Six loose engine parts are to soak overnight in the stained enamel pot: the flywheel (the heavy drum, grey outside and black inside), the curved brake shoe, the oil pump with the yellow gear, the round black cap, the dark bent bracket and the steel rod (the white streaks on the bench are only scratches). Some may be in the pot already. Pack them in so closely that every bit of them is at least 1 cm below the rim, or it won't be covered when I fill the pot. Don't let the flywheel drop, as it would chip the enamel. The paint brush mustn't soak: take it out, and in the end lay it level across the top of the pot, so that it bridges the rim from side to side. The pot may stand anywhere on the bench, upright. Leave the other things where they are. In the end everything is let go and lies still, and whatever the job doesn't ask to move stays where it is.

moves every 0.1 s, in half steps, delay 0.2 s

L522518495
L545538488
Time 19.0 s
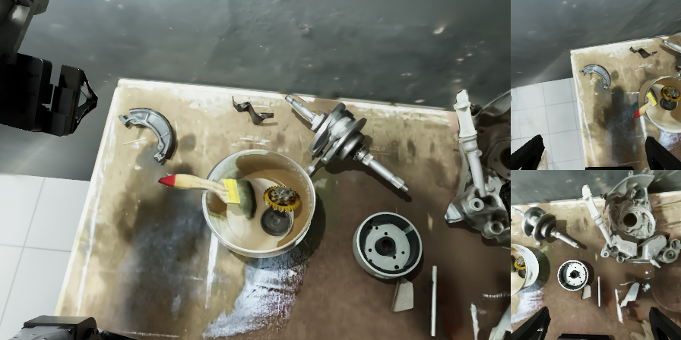C569 R580595275507591541597502477094 L445598308510587548596503474093

L557554485
L556552488506496499500
L547546497511492500500
L537534505506504504500
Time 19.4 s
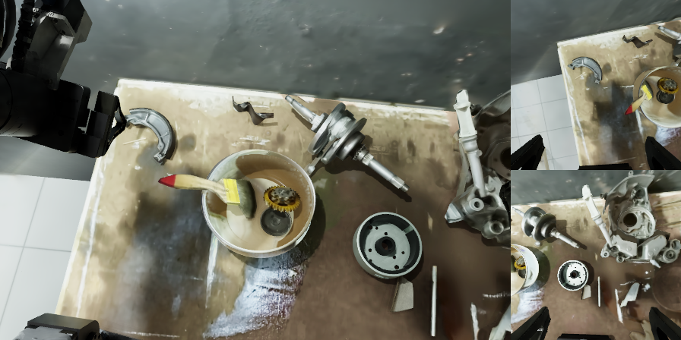C569 R580595275507591541597502477094 L453607304511590542595503469093

L528524509500516509500
L523520512492528512500
L525528506486538517500
L526528499484544518500
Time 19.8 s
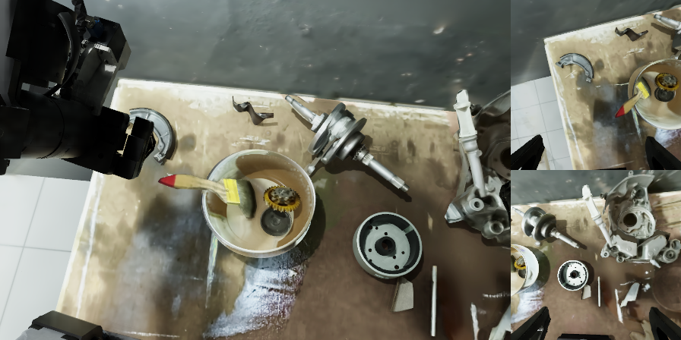C569 R580595275507591541597502477094 L459614302511591540594505465093

L527522492484548518500
L526520489482548519500
L525522487480548520500
L525524487480548520460
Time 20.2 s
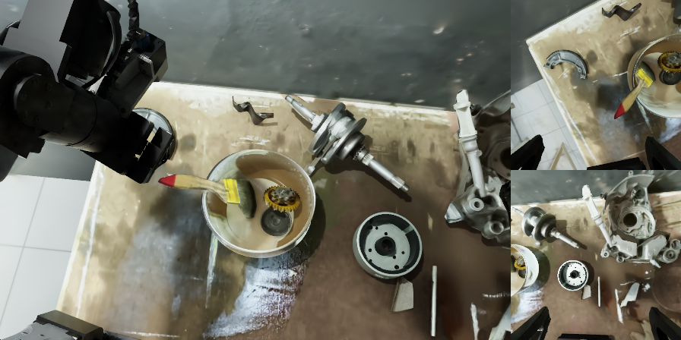C569 R580595275507591541597502477094 L462620303509595529584508446093

L522526486478548519460
L521524484478548519476
L519526485479548521500
L519526483479548521500
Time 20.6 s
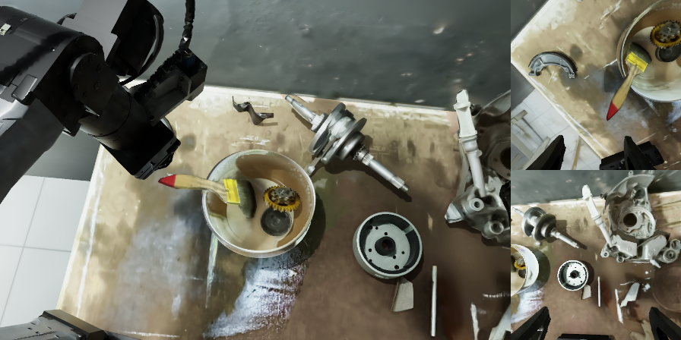C569 R580595275507591541597502477094 L467625302506598516568508427054

L519526483477548521500
L518524486480546520500
L514522487483542516500
L509516485486536513500
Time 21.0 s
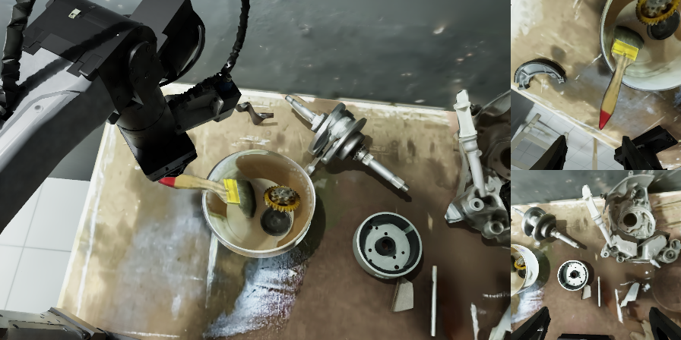C569 R580595275507591541597502477094 L471630301499600505549505413051

L502506490491526509500
L503504492493522508500
L505504491493520508500
L507508490492522510500
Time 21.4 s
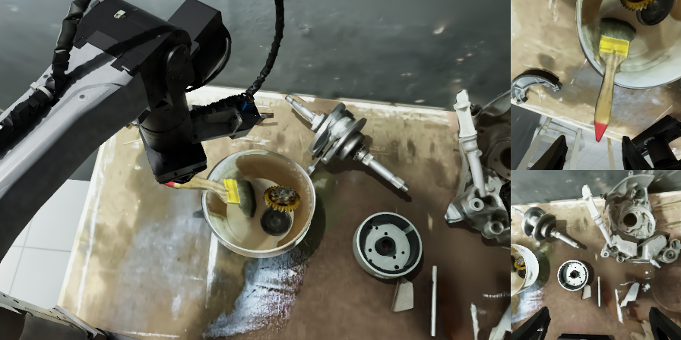C569 R580595275507591541597502477094 L473633301494600501534503406051

L507510490490522511500
L507510490490522511500
L502504490493516508500
L499498492494510505500
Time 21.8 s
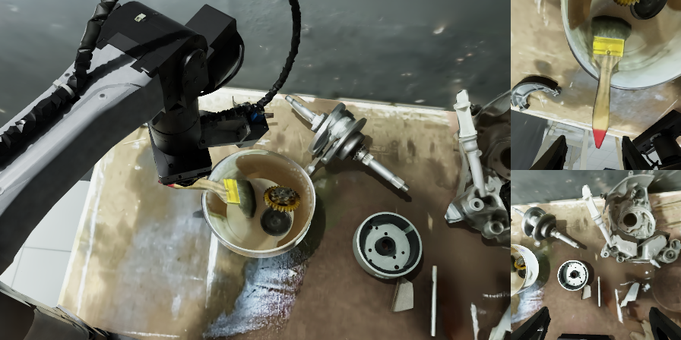C569 R580595275507591541597502477094 L475635301491600499525501403051

L496494491495506504500
L494494492495504504500
L494494492495502504500
L496494491495502502500
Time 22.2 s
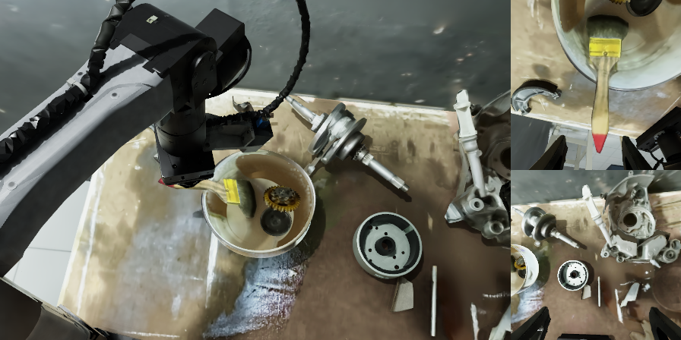C569 R580595275507591541597502477094 L475636301490599499520501402051

L497496493495502502500
L498498495
hold
hold
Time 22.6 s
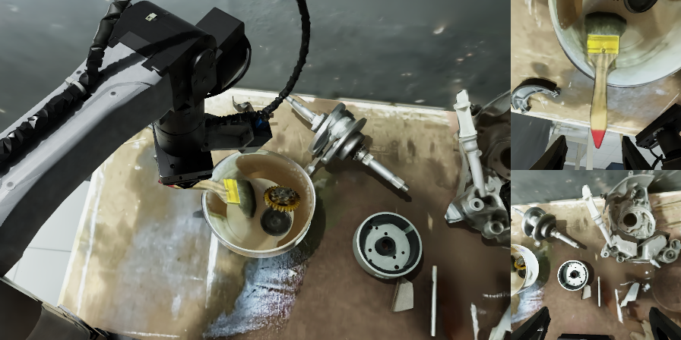C569 R580595275507591541597502477094 L475635300489599497519500402051

hold
hold
hold
L505522498494500505500
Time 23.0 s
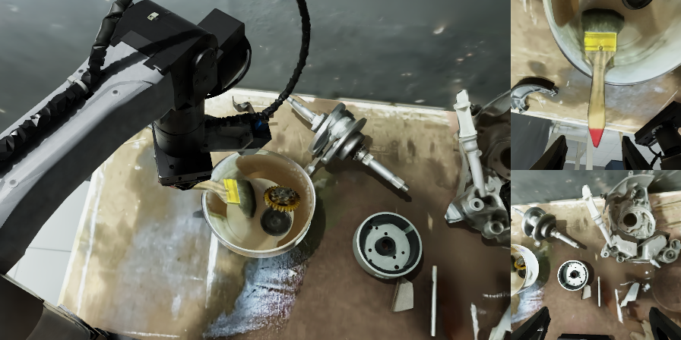C569 R580595275507591541597502477094 L474635300488599496519499402051

L508544494488498512500
L503562492486498513500
L496568491489498509500
L492560493495496504500
L494552496
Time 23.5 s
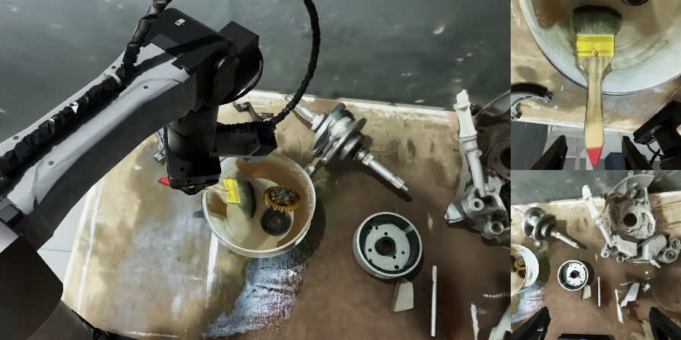C569 R580595275507591541597502477094 L475642299483598490518493402051

L499534503
L499522503
L499514503
L496512500
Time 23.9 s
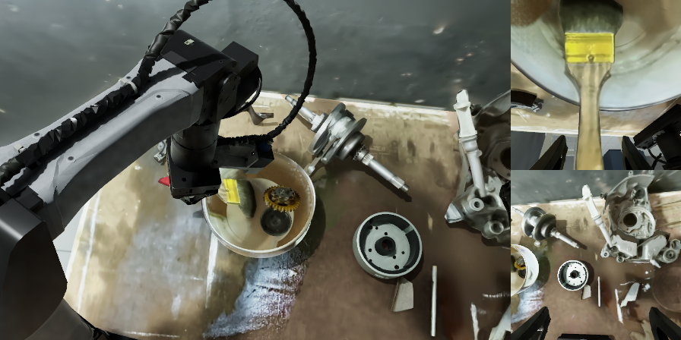C569 R580595275507591541597502477094 L475648298482598488518491402051

L495512498501496502460
L495510498501496502460
L497508497500496500468
L497506497500496500480
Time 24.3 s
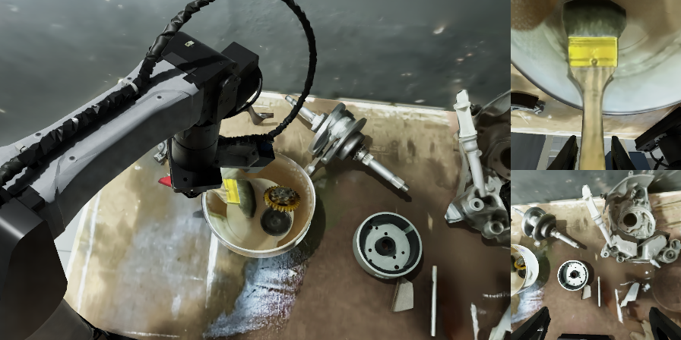C569 R580595275507591541597502477094 L475648298482598489518492402027

L498506496500498500481
L498502496498500501481
L497500497
L495500498
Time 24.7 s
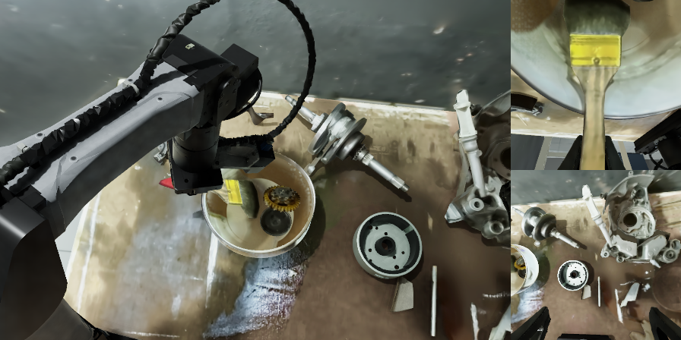C569 R580595275507591541597502477094 L475649298483598489519492402020

L497500497
L497500497
L497476497
L497450497
L497422499503506488490
L503400501509512472490
L502418499509510472490
L507408497514514463490
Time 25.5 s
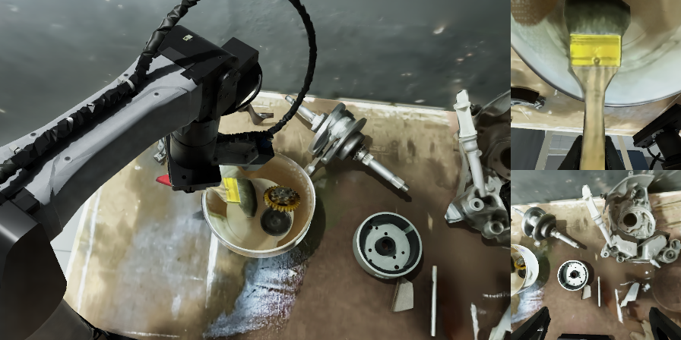C569 R580595275507591541597502477094 L474645298482598489518492402020

L514406496516518458490
L518398496519522450490
L520388495522524446490
L523390492524526445490
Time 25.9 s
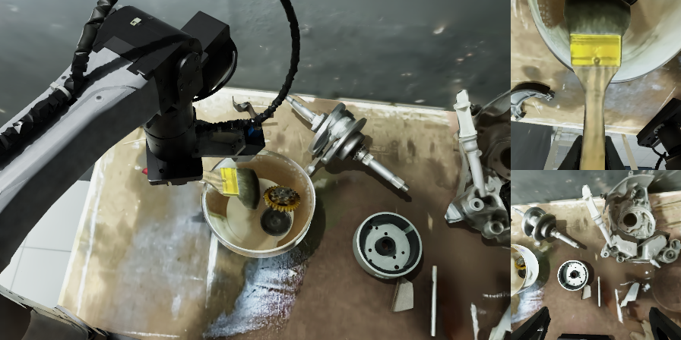C569 R580595275507591541597502477094 L473635298495600495513496401021

L524394489526526445490
L523402474523528444490
L524404461522530442490
L526440440509532448490
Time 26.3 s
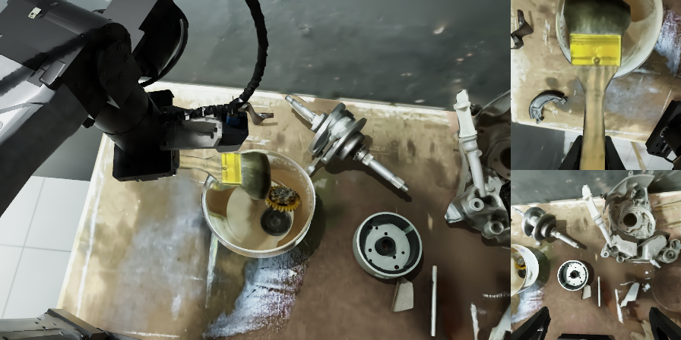C569 R580595275507591541597502477094 L473622297516599505504504400021

L526480420497532455490
L525506423488530464490
R481508506 L524520432487528466490
R462514513 L525524438489526466490
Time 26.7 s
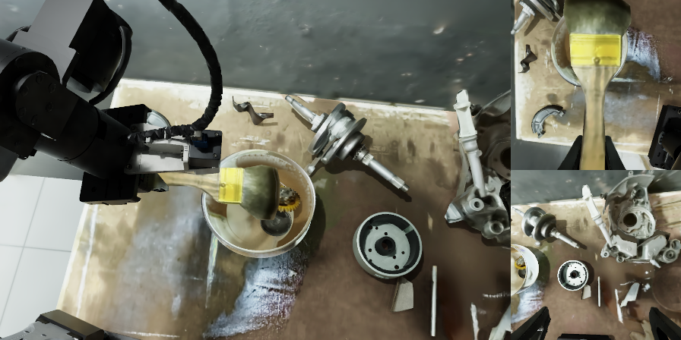C569 R580595275507591541597502477094 L473618288535594503494506400021

R455518516 L524522445492522467490
R448524517 L525526454500520465490
R445530520504510498500 L526530460509516461490
R440534523503510497500 L527534462511514462490
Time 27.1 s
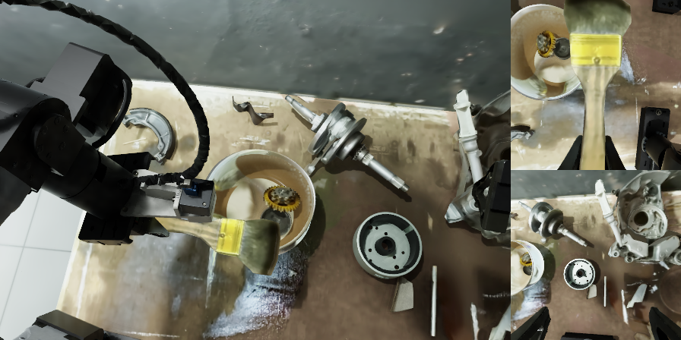C569 R573598277505592539598503481094 L473627276541590488485494401021

R444536527504518494480 L527534468513510466490
R450536529503524492480 L531538475516508471490
R450538529503528492490 L531544475514506476490
R471524524504526494500 L529522487513504479490
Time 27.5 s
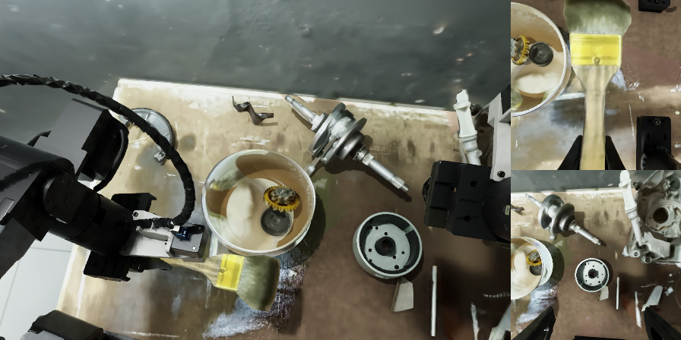C569 R562605280506593537598501481079 L473638268548586485480494402021

R471532524503528492500 L531524495513502479490
R467538524500528491500 L530534498511500480490
R451546527500526489500 L527554488509500481490
R468536521499524492500 L529530496509500481490
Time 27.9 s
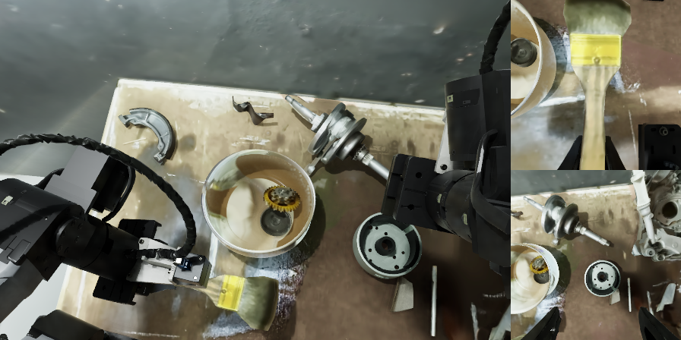C569 R553610283511593536596498473074 L473647263549586486478497403021

R470536520500526491500 L532530517511500480490
R463538521500528489500 L535536535513500479490
R450546525499526487500 L535554535509500481490
R442550528499526487500 L533540529508500483490
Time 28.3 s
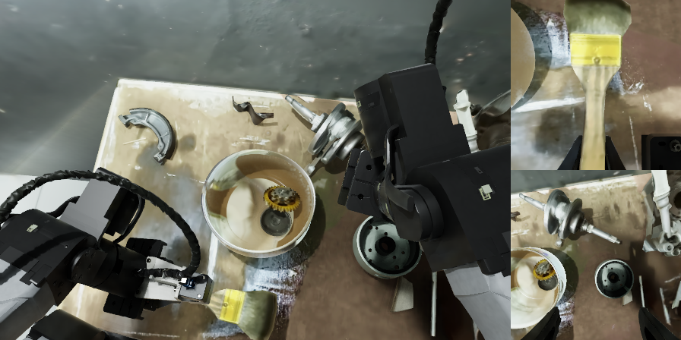C569 R545617286517593532594494466074 L473658260550586486478497403021

R446542531501528488500 L534518533513502481490
R446534531506528489500 L534500533515500480490
R445534529504528489500 L530498528513502481490
R446538526503528488500 L526502519508502483490
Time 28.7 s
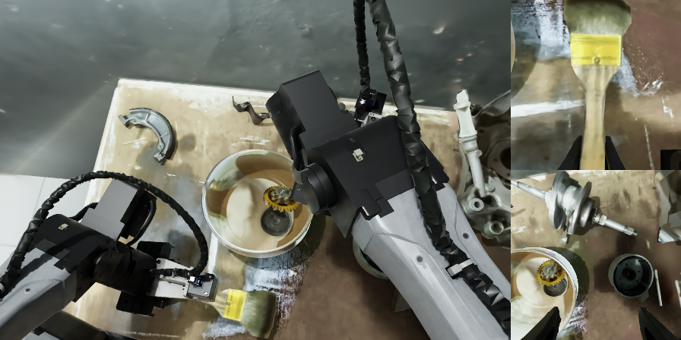C569 R533626289525594525590487459074 L474668261549586485478496402021

R452536524501526488500 L524502515506502484490
R471524513501522488500 L524496515506502484490
R481518506500520489500 L524492515508502483490
R486512504500516489500 L524490515506502484490
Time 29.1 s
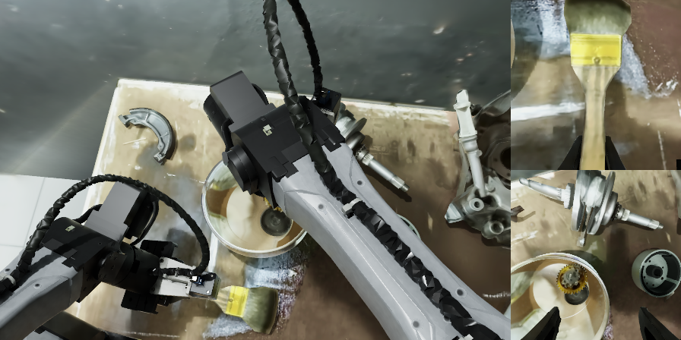C569 R522634294529593522586485450074 L474671262550586487479497402021

R485514505499514487500 L525492511506502484490
R486516502499510487500 L523492512504502485490
R491512500497510488500 L520492511505502487490
R496508500497508488500 L516492512506502489490
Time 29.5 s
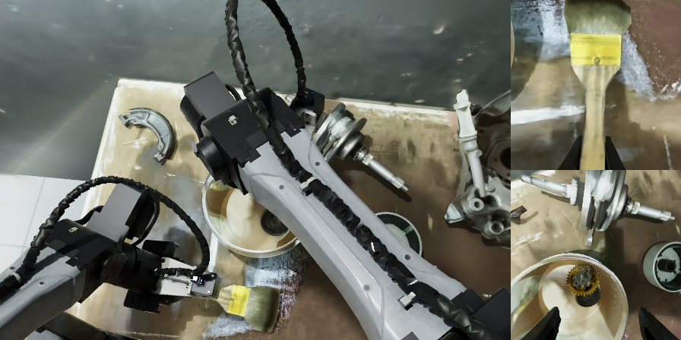C569 R517637296531593520582484445074 L475672262552585487479499402021

R498504501497508488500 L516492512506502489490
R499506498497506488500 L515494513505502491490
R498508496496506486500 L514494511505502491490
R500508496496504486500 L514494511505502491490
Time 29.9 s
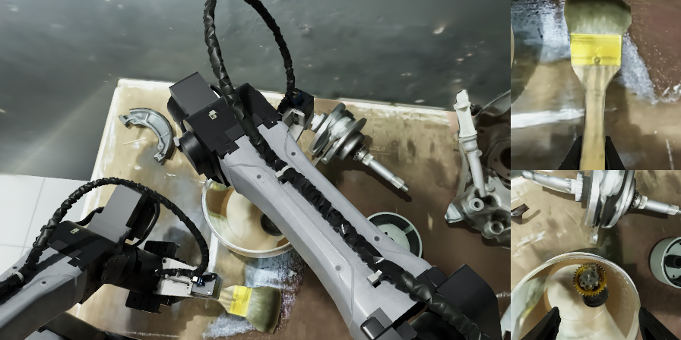C569 R514639297533593519580483442074 L476673262553584487478499402020

R505504496497504488500 L512494512507502492490
R510500493497502488500 L512492512506502493490
R512496492500502489500 L512492512506502493490
R513496494500500489500 L510492513506502493490
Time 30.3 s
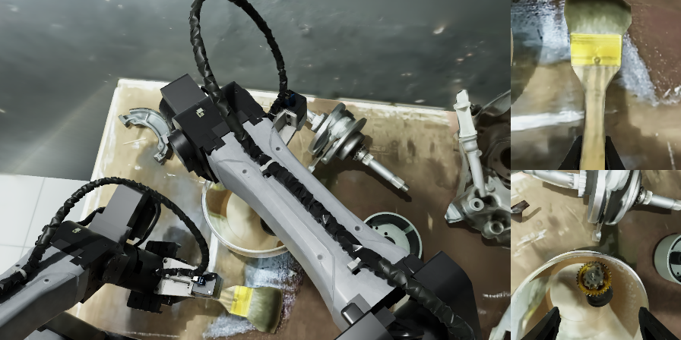C569 R512641298534592517578482441074 L476673262554583487478499402020

R513496494500500489500 L510492513506502493490
R513496494498500490500 L509492511506502495490
R510498493498500490500 L509492509506502495490
R506498495499500492500 L508492507505502496490
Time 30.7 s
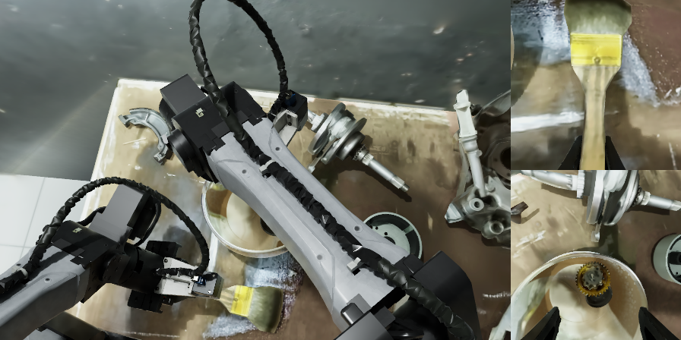C569 R513641297535592517578481440074 L477673262554583487478499402020

L507492506
L506492504
L506492504
L504494505
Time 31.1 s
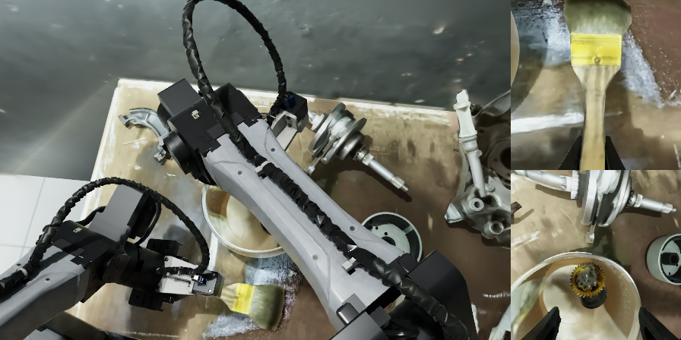C569 R513640297539591517577478440074 L477673263555583488478501402020

L503494503
L503494503
L503496501
hold
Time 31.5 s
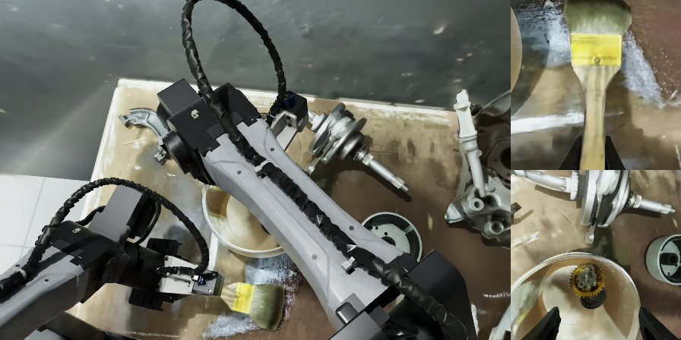C569 R513640297539590517577478440074 L477673263555583489478502402020

hold
hold
hold
hold
hold
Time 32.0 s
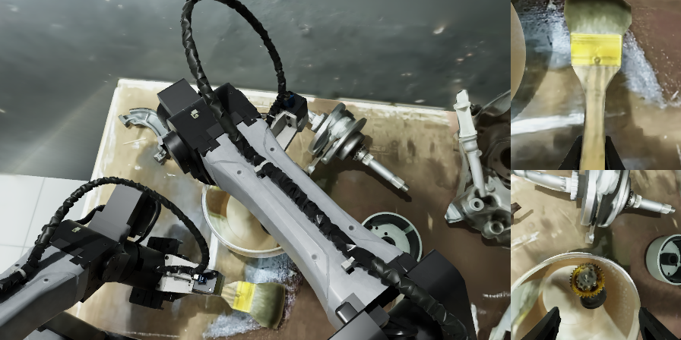C569 R513640297539590517577478440074 L477672264556582489478502403020

hold
hold
R500524500500506500500
R502546499502510499500
R504568498501510497500
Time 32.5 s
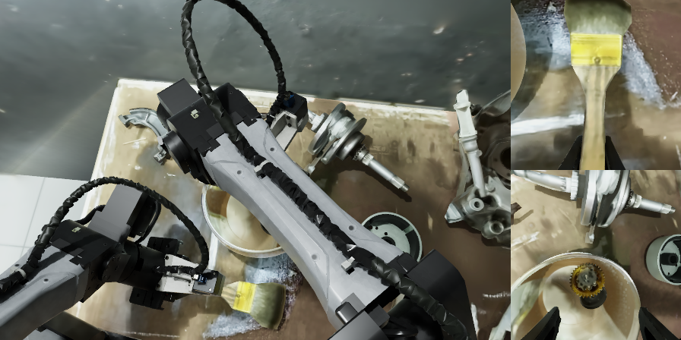C569 R513640297539590517577478440074 L478672264556582489478502403020

R507582497501510497500
R507584501502506499500
R507582506
R506570508
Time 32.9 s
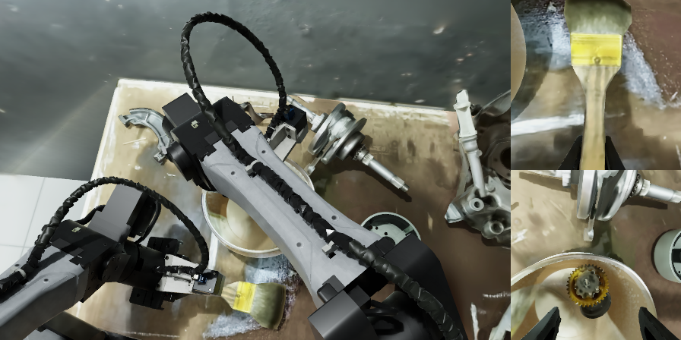C569 R514649296541590514574476437074 L478672264556582489478502403020

R504562509
R504552509
R508550507
R509536505
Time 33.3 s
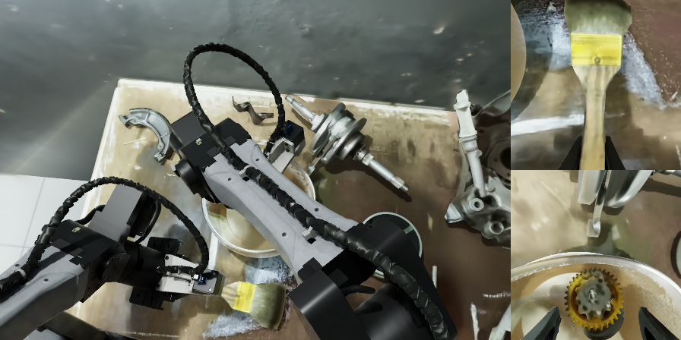C569 R514660296541590515574477437074 L478672264556582489478502403020

R510524502
R512512501
R513508499
R513506499498500496460
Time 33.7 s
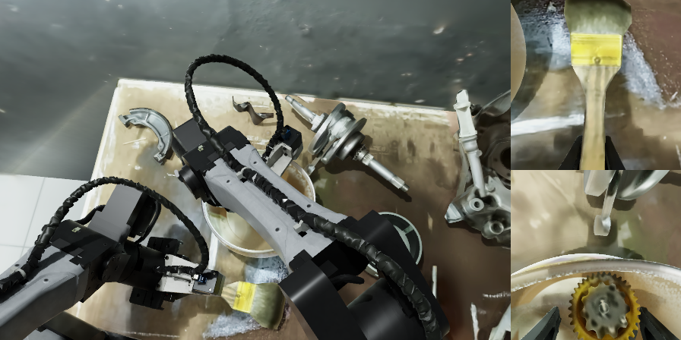C569 R513664297540590516574478436074 L478672264556582489478502403020

R508502499499500498460
R504500498499500498460
R504500498499500498460
R504500498499500498460
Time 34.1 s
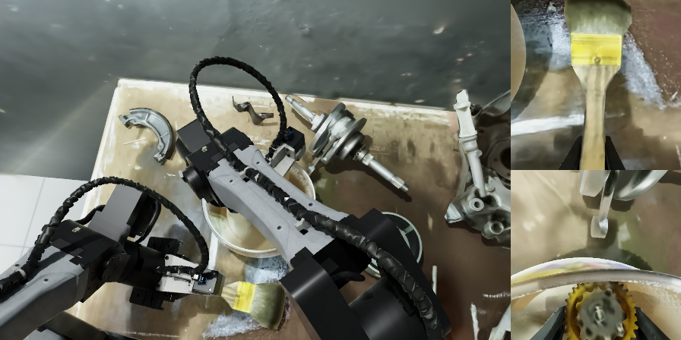C569 R514665297540590515573478436064 L478672264556582489478502403020

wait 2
R501476497
R498452496
R496424495
R489396500503498501490
R487390501506498504490
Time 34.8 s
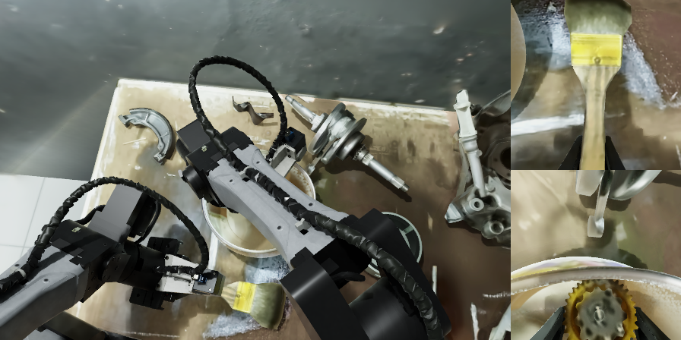C569 R515664296542590514573476436064 L478672264556582489478502403020

R487380495511494504490
R489374490515490504490
R489370490518488505490
R485368487520486506490 L500500500500500500521
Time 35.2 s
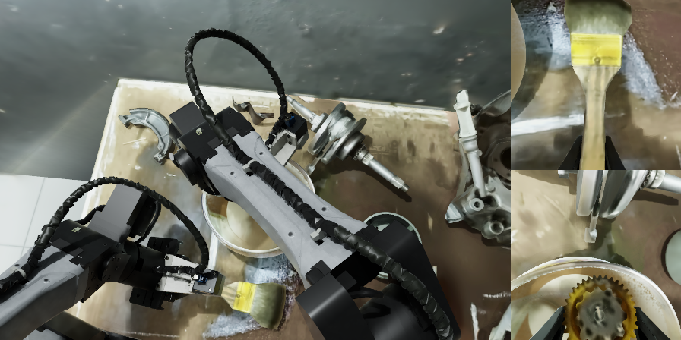C569 R515653297542590515573476436064 L478672264556582489478502403020

R486370484520484506490 L500500500500500500521
R491372480520484506490 L500500500500500500518
R505398458520484506490
R519420439523482507490
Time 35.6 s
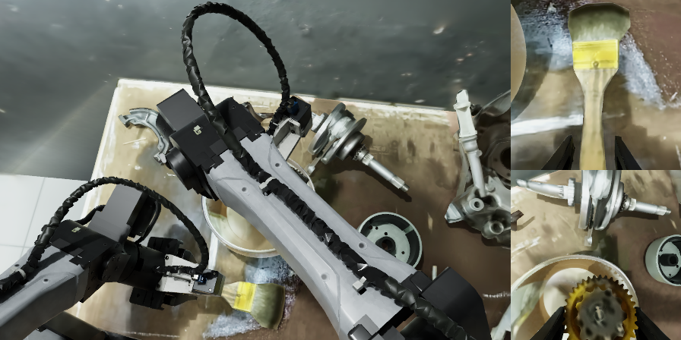C569 R514637295539589524577482438064 L478672264556582489478502403039

R526444431520484506490
R524476441523484507490 L500482500
R518504452524484509490 L500462500
R518524452525484511490 L501444502
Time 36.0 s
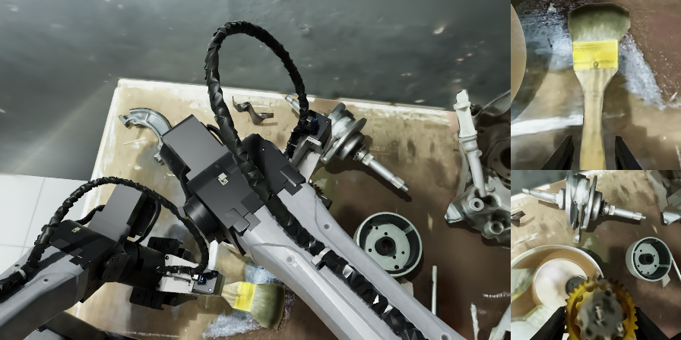C569 R520629284537587532581486443064 L478672264556582489478502403039

R513530461527484512490 L502426505499502503524
R507528471531484515490 L500418500495504504524
R504530474532484517490 L500412496494506507513
R493514490526488515490 L497438488494506507500
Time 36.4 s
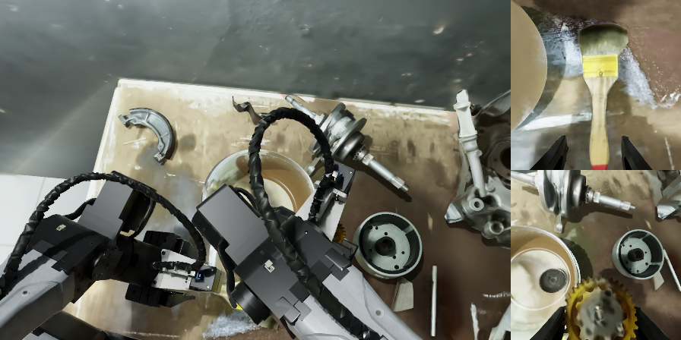C569 R527636273535585539585489448064 L479663265557582491477505403056

R490516493526488515490 L505442496495506509500
R490524493527488516490 L511444506493506510500
R501540478526486515490 L522428521498508510500
R495522489524488514490 L516450521498504510500
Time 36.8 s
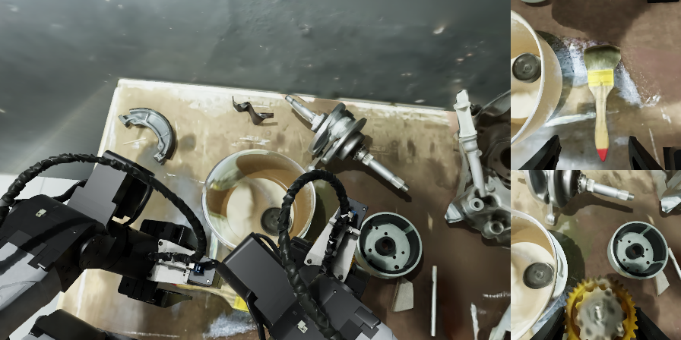C569 R531644267531582547587494452064 L480651266556582488474504404063

R485522500526488515490 L524472529499502512500
R483530506527488516490 L534492537495502513500
R488548497526486515490 L551492556499502513500
R484530503524488515490 L542492554502500510500
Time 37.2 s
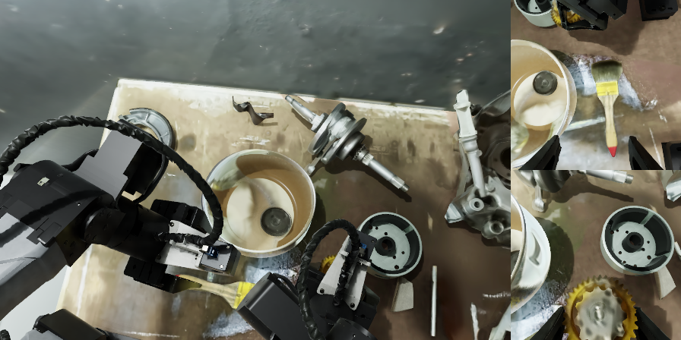C569 R536653262528580553590498456064 L485643269555582485469503405063

R471502518521492517490 L545498556506500508500
R464480527519496518490 L549504561506500508500
R466474526517496514490 L560510570508502507500
R471478519514496511490 L550510563508500507500
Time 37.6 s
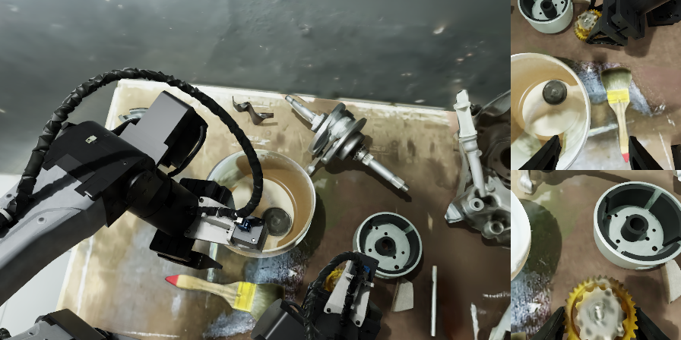C569 R538661259525578558592500460064 L493642275552584481465500406063

R474480516511496510490 L542508555510500507500
R476480515511496510490 L536508550509500505500
R479482512509496509490 L534508546507500506500
R484484509507498506490 L530510542507500506500
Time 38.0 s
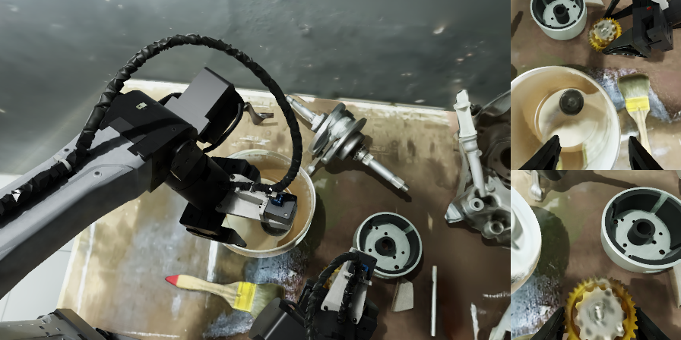C569 R536661260523576561592504461064 L501643283550584480462500407063

R490490507 L525510537507500506500
R494494505 L521508532507500506500
R497496503 L518508531507498506500
L518508529507498506500
